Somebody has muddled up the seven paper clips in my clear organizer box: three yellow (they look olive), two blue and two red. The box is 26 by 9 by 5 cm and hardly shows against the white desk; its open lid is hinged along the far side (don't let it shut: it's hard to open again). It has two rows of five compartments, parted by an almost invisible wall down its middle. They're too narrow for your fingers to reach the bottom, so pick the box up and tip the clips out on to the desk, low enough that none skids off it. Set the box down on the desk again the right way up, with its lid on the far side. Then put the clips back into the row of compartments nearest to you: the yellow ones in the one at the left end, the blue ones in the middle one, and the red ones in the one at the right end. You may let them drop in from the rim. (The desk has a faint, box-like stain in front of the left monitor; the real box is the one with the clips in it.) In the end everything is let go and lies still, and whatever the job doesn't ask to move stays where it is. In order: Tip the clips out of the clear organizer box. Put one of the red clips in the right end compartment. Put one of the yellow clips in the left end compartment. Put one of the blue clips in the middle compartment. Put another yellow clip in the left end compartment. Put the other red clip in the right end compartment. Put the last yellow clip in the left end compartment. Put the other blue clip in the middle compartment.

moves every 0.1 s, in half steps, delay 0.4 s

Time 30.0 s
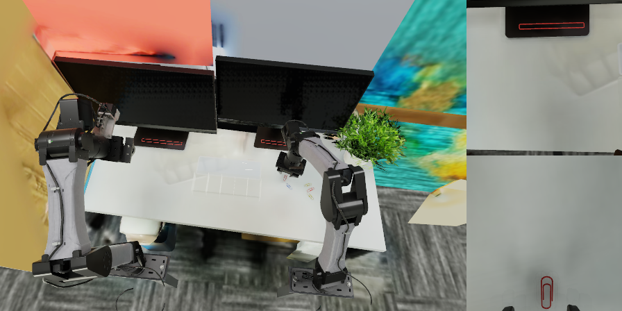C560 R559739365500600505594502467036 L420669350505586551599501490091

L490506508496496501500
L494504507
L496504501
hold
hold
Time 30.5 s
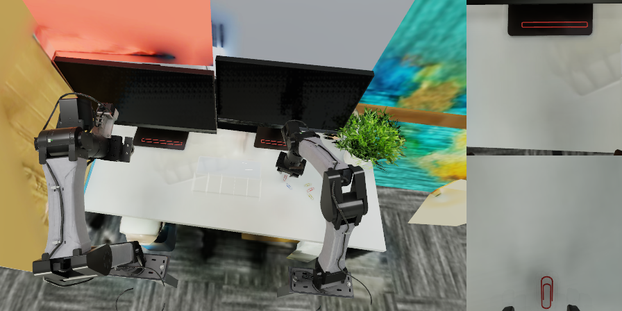C560 R559739365500600505594502467036 L419670351503587550600501492091

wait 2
R495502495498498500500
R490504490496496499500
R492512488496496499500
R492518488494496499500
R494522491492496498500
R493524492492498498500
R493526492492498498500
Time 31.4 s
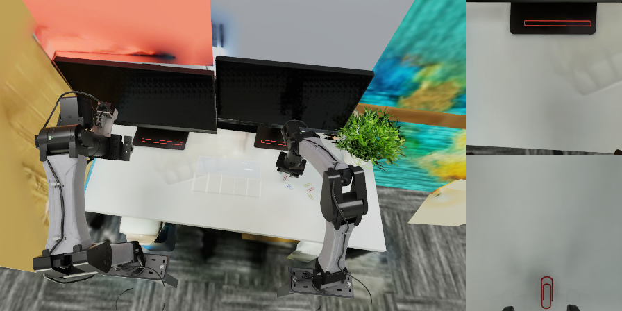C560 R559739364500600505594502467036 L418670351503587549600501493091

R495522493492498498500
R495518495494498499500
R495518495494498499500
R495518495494498499500
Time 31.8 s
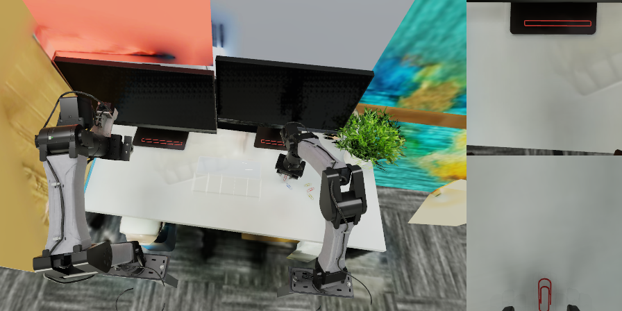C560 R559742363501600502594500467036 L418670351503587549600501493091

R495518495494498499500
R495516495
R495516495
R495516495
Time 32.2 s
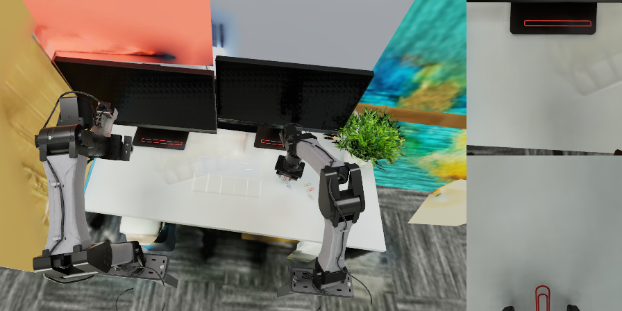C560 R559743363501600500594499467036 L418670351503587549600501493091

R495516495
R495516495
R495516495494498499500
R495516495494498499500
R495516495
R495516495
R495516495
R495516495
R495516495
R495516495
R495516495
R495516495
R495516495
R495516495
R495514495
R495512495
R495512495496498499471
R495512497496498499471
R493512496496498499486
R493512496
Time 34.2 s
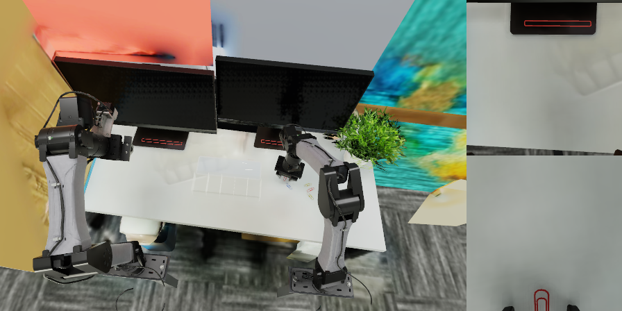C560 R559744362501600500594499467036 L418670351503587549600501493091

R493512496
R493512496
R492498500500498502500
R491484504505498503500
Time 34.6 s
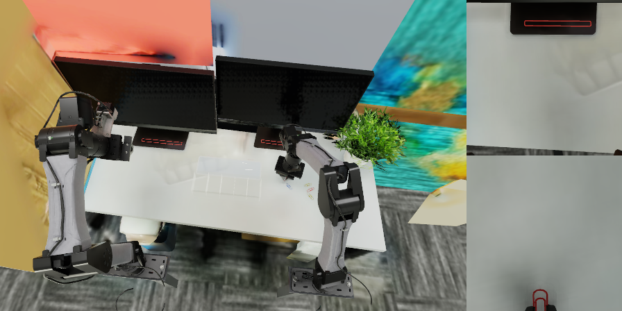C560 R559744363502600500594498467009 L418670351503587549600501493091

R489464502
R488446499
R478424489508510500500
R467402481511522498500
R454384468515536495500
R447368462522546494500
R447372460524550493500
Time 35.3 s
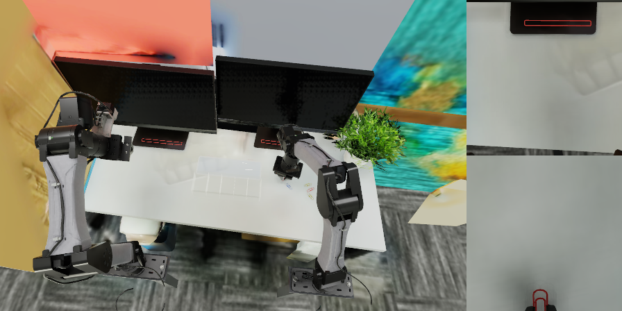C560 R556743362501600500595499468009 L418670351503587549600501493091

R454386457522552490500
R475410466519546490500
R477432462519546490500
R479442465519546488500
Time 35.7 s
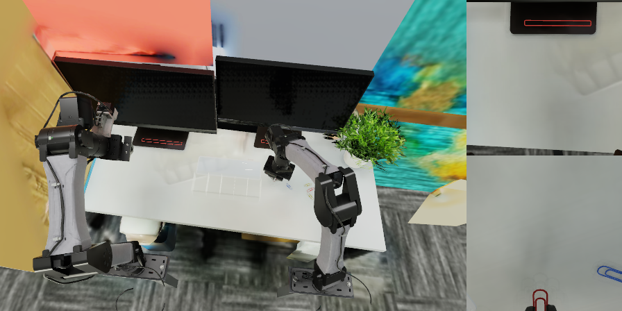C560 R543732356502600505589501454009 L418670351503587549600501493091

R477444464521544490500
R495446474518534492500
R506454483516530493500
R513460486516526493500
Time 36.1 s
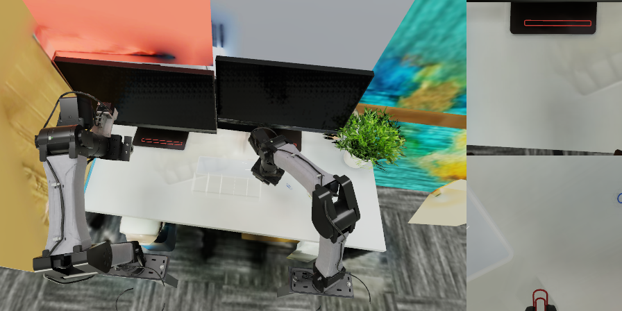C560 R533729350506599508580500440009 L418670351503587549600501493091

R511464486514522493500
R508468483514518493500
R509468488514516493500
R512470490514514493500
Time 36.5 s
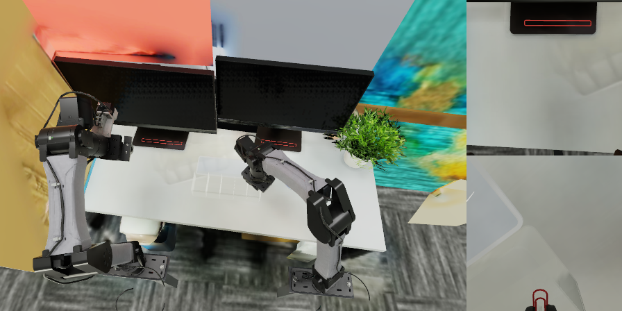C560 R528729347509599510573500432009 L418670351503587549600501493091

R513472495513514495500
R513474495513514495500
R511474496513512495500
R512472503513510495500
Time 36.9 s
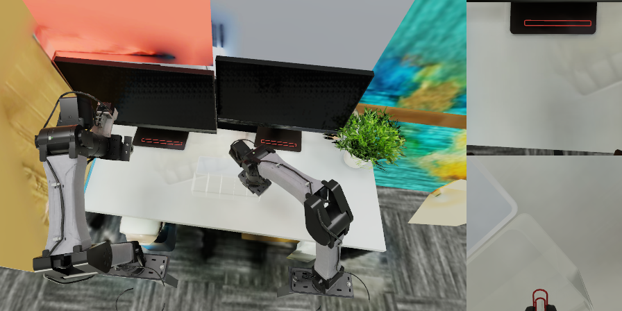C560 R526730344511599511570500429009 L418670351503587549600501493091

R515470507513508497500
R518470510513508497500
R520470510511506496500
R520470510511506496500
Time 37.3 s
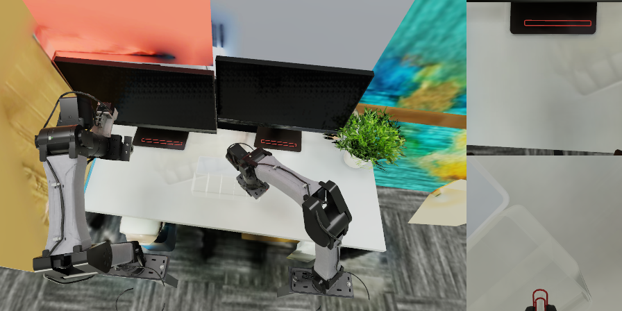C560 R524730342512599511568500427009 L418670351503587549600501493091

R520470510511506496500
R519472508511504496500
R515472505508504500500
R510478502506502499500
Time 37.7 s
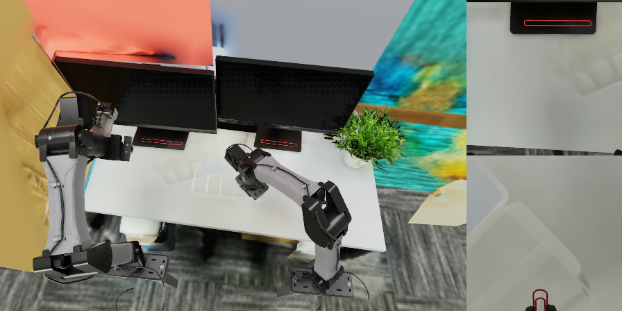C560 R525730342513599511567500426009 L418670351503587549600501493091

R506488499
R505500495
R505504495
R503504495
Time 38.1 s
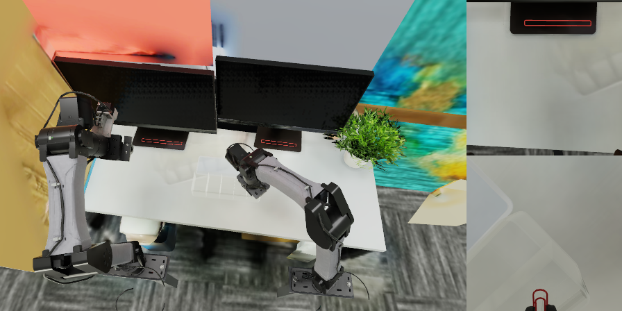C560 R526726344513598517566504425009 L418670351503587549600501493091

R503504495
R503504495
R503504497
R501504496
R500504498
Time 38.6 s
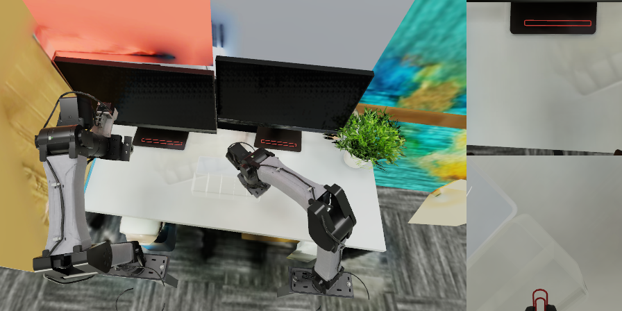C560 R526726344514598517566504425009 L418670351503587549600501493091

R500504498
R500504498
R500504500
hold
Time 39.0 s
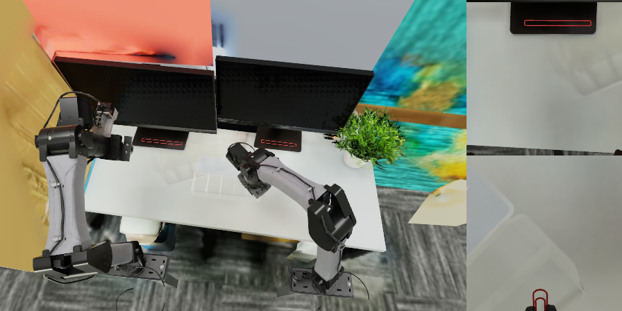C560 R527726343515598516566503425009 L418670351503587549600501493091

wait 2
R495506497498498500500
R493510494
R493516494494498499500
R495524495493498496500
R495526497493498496500
R495526497493498496500
R495520497495498497509
R495514497496498499509
R494512499496498499507
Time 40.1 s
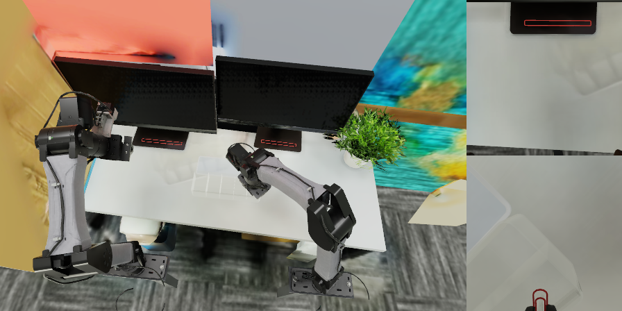C560 R527728343515598515566501425009 L418670351503587549600501493091

R494512499
R494512499
R494512499
R494492499501498504500
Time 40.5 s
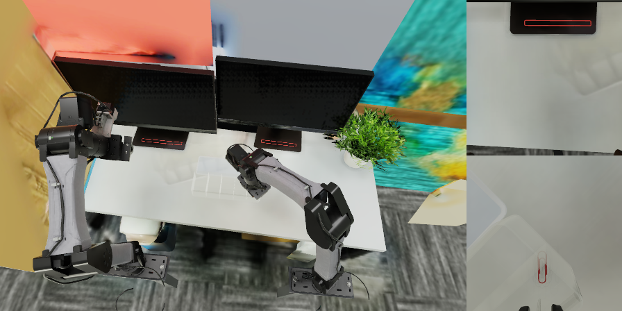C560 R527729343516598515566500425017 L418670351503587549600501493091

R494468499507500508500
R506450499506492509500
R520434500504484509500
R543434501502470509500
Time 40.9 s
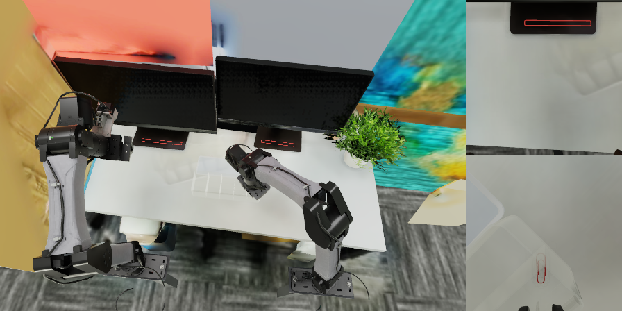C560 R527730343517598513566499425017 L418670351503587549600501493091

R561444501499458506500
R574464497495448503500
R573478495493442503500
R566486496495438505500
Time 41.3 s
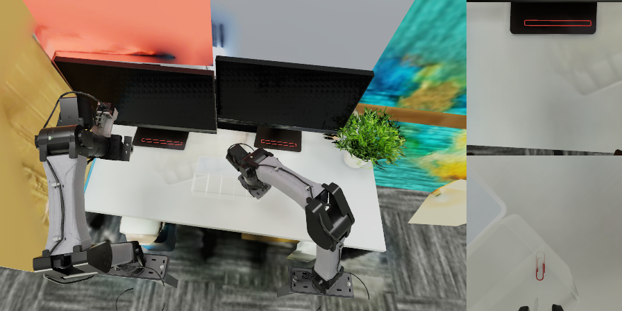C560 R529725343515598515570501429017 L418670351503587549600501493091

R561484503496436507500
R555482510500434510505
R552482517504434511505
R552486517506434511500
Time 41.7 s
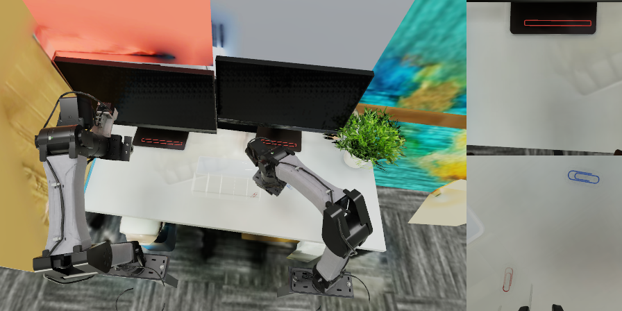C560 R543724342514598511584494446017 L418670351503587549600501493091

R551486519506434511500
R551490521506434511500
R550494523508432512500
R549504521508432512505
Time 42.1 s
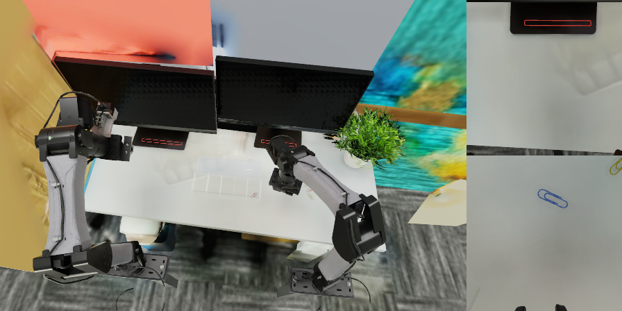C560 R555724340511599507595492471021 L418670351503587549600501493091

R546510522510432512505
R544516526510432510500
R541522527512432511500
R536526530512434511500
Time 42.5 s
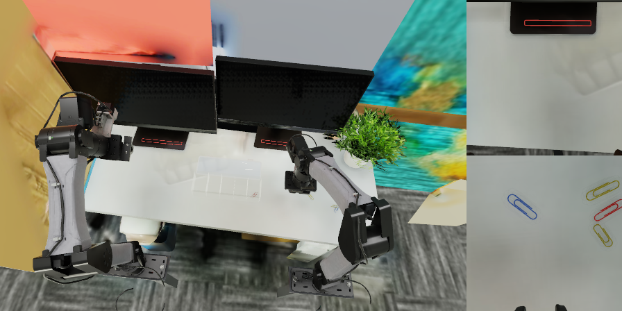C560 R567726340508600503600492498023 L418670351503587549600501493091

R533528529510440508500
R522524531510450508500
R512530529510460508500
R505532526510470508500
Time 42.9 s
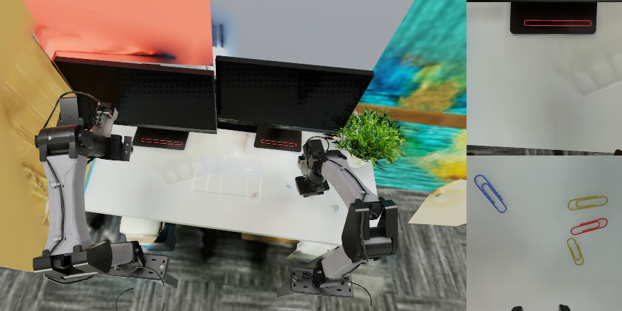C560 R577731340504600500596496526025 L418670351503587549600501493091

R501530525511478506500
R498524526511484506500
R498520526513486507500
R501518525511488506500
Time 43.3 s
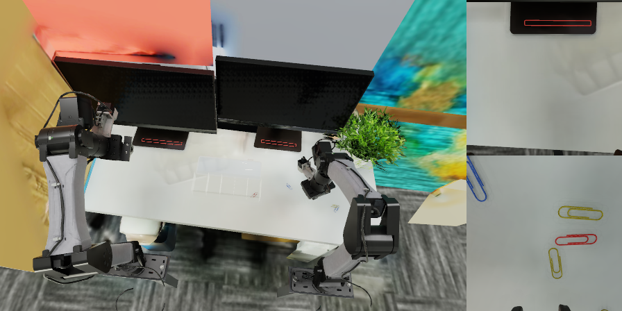C560 R581736340503600499589497546025 L418670351503587549600501493091

R501520523511490506500
R501520525511490506500
R499516522511492506500
R497510524511496506500
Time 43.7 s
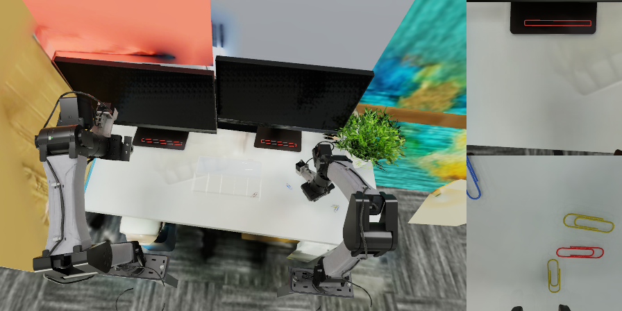C560 R582739340503600499586498552025 L418670351503587549600501493091

R495504523511498506500
R495504522511498506500
R493502521511498506500
R493502521511500506500
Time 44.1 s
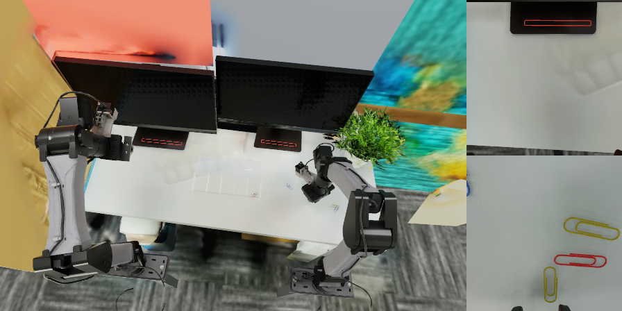C560 R583741341503600499584498554025 L418670351503587549600501493091

R494502517509500506500
R495500513507500506500
R498500508
R497500503
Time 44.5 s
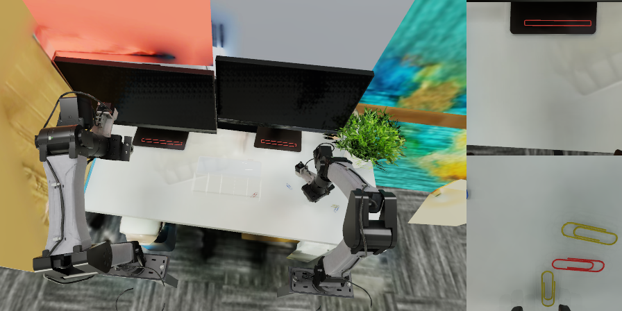C560 R583741342502600501584497555025 L418670351503587549600501493091

hold
hold
hold
hold
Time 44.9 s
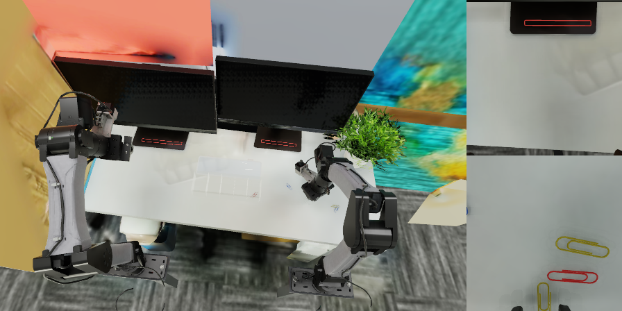C560 R582742344500600504584498555025 L418670351503587549600501493091

R504504499496502499500
R509512498494504499500
R509518496492502500500
R507520495490502500500
R505514497492502498500
R502510498
R502512498494500499500
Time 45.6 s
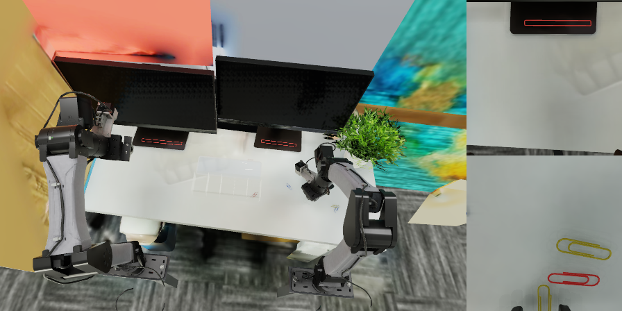C560 R583743343500600502584499554025 L418670351503587549600501493091

R502512498494500499500
R502512498494500499500
R502512498494500499500
R502512498494500499500
R502512498
R502512498494500499481
R502512498494500499481
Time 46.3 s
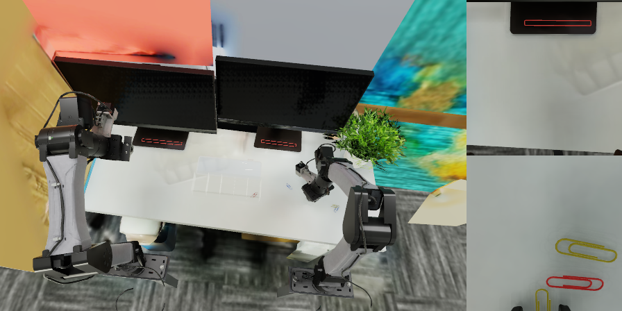C560 R583744343500600501584500554025 L418670351503587549600501493091

R499512494494500501492
R498512491
R498512491
R498512491
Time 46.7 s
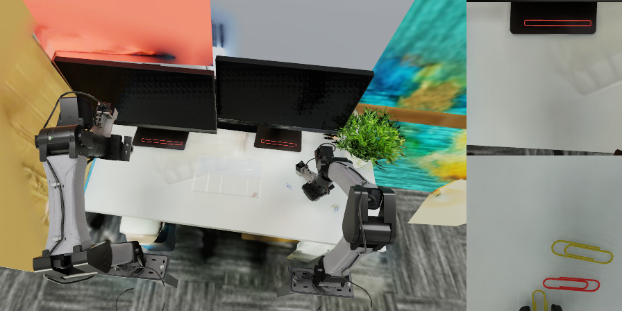C560 R584744343500600501584499554008 L418670351503587549600501493091

R498498498500500500500
R500484502506500501500
R492464500
R486444497
R465420491506496501500
R446398484507494504500
R415384476509490504500
R400382462509490506500
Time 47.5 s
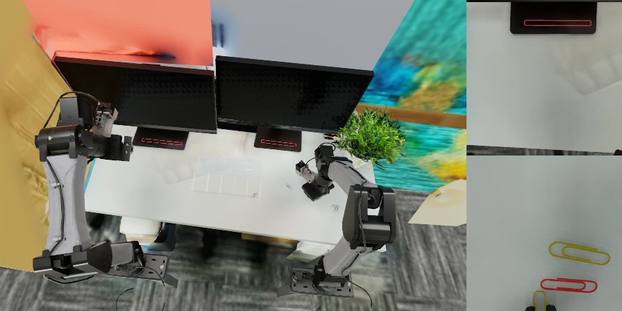C560 R584744343500600500584500554009 L418670351503587549600501493091

R401406454505492507500
R408426452503496507500
R418442454501498506500
R446454466
